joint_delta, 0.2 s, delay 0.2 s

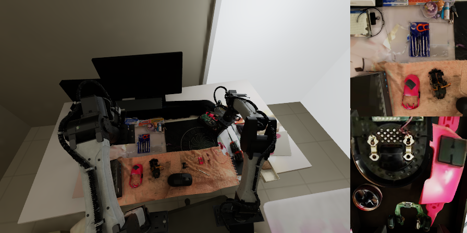R joints -8 126 104 -65 -4 -45, 436 -258 52, 7 6 -100, 60 -80 -1, 46. L joints 13 77 98 -84 6 12, 270 258 299, 46 1 -89, 0 -100 -1, 94. Camera -49 63 804, 62 -4 -79, -9 -100 -2

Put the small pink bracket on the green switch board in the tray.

R523415521411495558499
